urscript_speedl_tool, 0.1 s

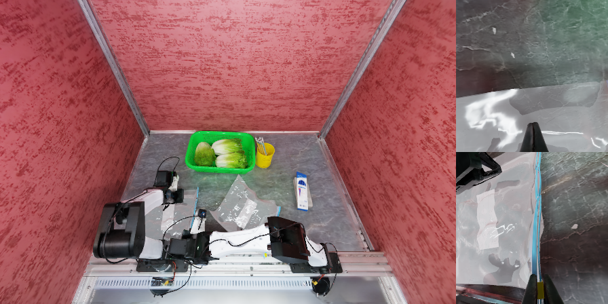R -145 809 219, -30 78 54, 92 38 -5, 7. L -242 863 404, 12 92 38, 99 -14 2, 0. Camera 882, 0 78 63, 100 -1 0

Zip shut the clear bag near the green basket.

speedl(in_tool([0.007, -0.001, 0.009, -0.01, 0.02, 0.02]), a=5) # right
rq_move(255) # right
speedl(in_tool([0.000, 0.000, 0.000, 0.00, 0.00, 0.00]), a=5) # left
rq_move(255) # left
